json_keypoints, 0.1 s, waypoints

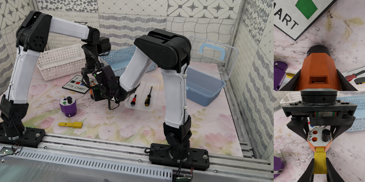R 250 44 82, 71 51 -49, 57 -82 -4, 23. L 311 88 63, -20 -10 -97, 58 -82 -3, 64. Camera -486 -237 638, 80 13 -59, 16 -99 0
{"right": {"points": [165.0, -17.1, 141.1, 237.4, 62.0, 83.2, 261.9, 26.4, 81.2]}, "left": {"points": [334.6, 99.6, 180.1, 334.8, 53.2, 61.7, 286.5, 121.9, 64.6]}}

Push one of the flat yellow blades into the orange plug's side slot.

{"right": {"points": [169.6, -15.4, 139.9, 245.3, 58.7, 81.6, 263.0, 33.6, 80.7]}, "left": {"points": [335.5, 98.5, 178.9, 335.0, 57.2, 60.9, 294.6, 114.6, 61.9]}}
